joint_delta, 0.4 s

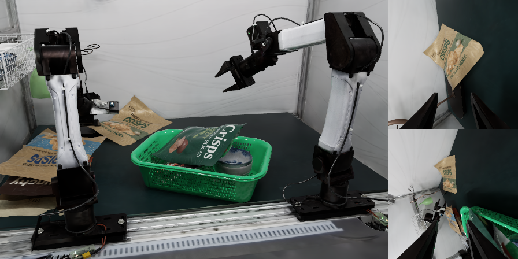R joints 15 87 72 -24 -28 74, 395 -116 249, 54 62 -56, -42 -38 -82, 48. L joints 8 108 68 -1 27 103, 501 301 123, 73 -36 -58, -59 11 -80, 56. Camera -674 168 507, 92 -16 -36, -17 -98 0

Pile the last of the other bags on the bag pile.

R503480489530523508499 L494628626482516588501
